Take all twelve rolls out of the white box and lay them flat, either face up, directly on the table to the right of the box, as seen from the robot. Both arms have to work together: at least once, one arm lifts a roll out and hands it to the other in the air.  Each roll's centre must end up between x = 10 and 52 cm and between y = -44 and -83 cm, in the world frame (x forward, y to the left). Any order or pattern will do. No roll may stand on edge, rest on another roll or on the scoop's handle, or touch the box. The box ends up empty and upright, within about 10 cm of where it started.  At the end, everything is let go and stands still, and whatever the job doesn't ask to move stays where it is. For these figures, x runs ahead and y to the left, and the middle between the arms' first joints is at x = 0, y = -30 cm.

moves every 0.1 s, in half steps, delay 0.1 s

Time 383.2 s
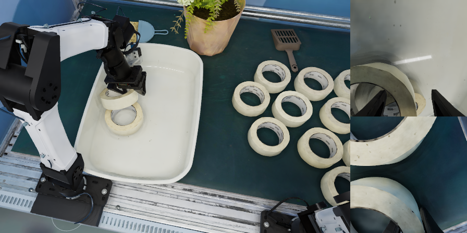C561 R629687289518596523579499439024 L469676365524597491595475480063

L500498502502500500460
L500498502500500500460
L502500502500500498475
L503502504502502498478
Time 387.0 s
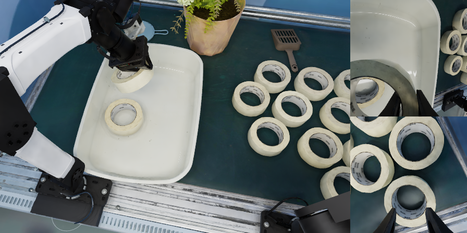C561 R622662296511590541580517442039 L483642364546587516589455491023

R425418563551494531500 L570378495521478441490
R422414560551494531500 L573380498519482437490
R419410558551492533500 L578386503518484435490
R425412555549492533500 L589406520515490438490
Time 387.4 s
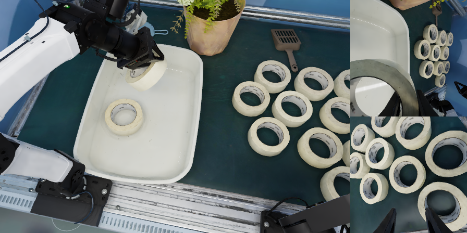C561 R610649306497577564577542453039 L494628361565570527574433496023

R432414552547492534500 L599420530515492438490
R451432540535494526500 L582430535515494448490
R461442550534490526500 L588434534515498448490
R469448563532488529500 L593434531512500445490
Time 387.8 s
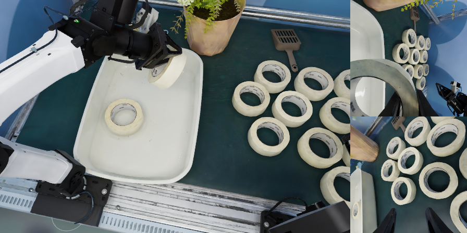C561 R601640312485562577572560465039 L506624362578556530559419498023

R480456557529490523500 L581438527513500451490
R484462566527488525500 L584434514512504447490
R482468577526486530500 L587424508511504441490
R482478567521486525500 L573424508513504449490
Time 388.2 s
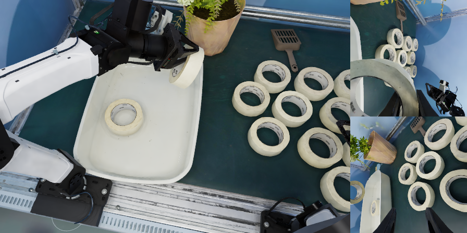C561 R595634321471550582565573479039 L518624363586542528544410499023

R476478566520484529500 L574422494512508445490
R468474567520482531500 L572414484511510439490
R474476554519484523500 L555420489510508447490
R465474550517480525500 L554418475508512446490
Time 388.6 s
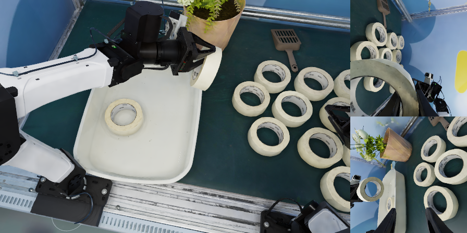C561 R588633329454539580554584490039 L529623359594527523528404500023

R456470549515476528500 L552410464507516440490
R436472549512468532500 L550410452506518436490
R425472543511464535500 L546412440504522436490
R425470533508464533500 L527412452506518446490
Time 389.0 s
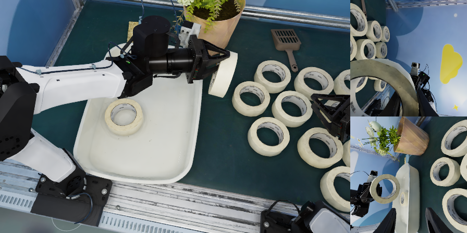C561 R579631335438528573540592499039 L537621352598510515510401504023

R426470526508462531500 L514408467509512451490
R451474520506474521500 L503414481511506461490
R456480513505478517500 L498426492512502469490
R457482510505480515500 L497442496512500475490
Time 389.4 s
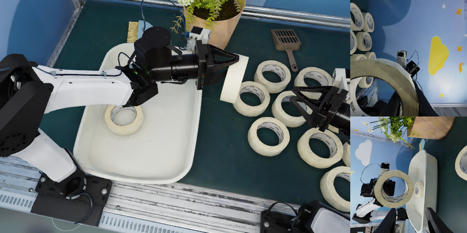C561 R569629337425519563527596504039 L539617348600499510498400505023

R452486507503478514500 L498450498510500480490
R469488508504484509500 L498454498511500482490
R476488511505488505500 L498456500509500482490
R480492510507492503500 L498458500509498484490
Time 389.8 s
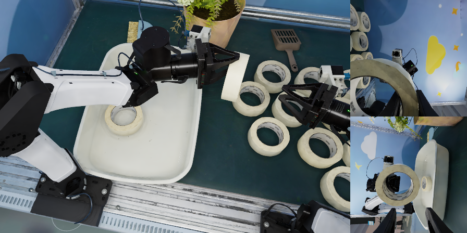C561 R562627337417513555519598505039 L539615348600496509496400505023

R478496510504492501500 L498458500511498484490
R480498510504494501500 L498458500511498484490
R482496512506496501500 L498458500511498484490
R488498512506498499500 L498458500511498484490
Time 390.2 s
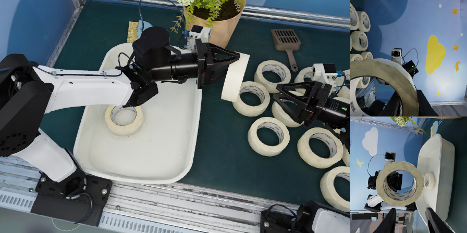C561 R558627337414512550516599505039 L539615348600496509496400505023

R491498516506502499500 L496458501511498484490
R491496518508504498500 L498458500511498484490
R493498518507504497500 L498460500509498484490
R499498516507504497500 L498462500510498486490
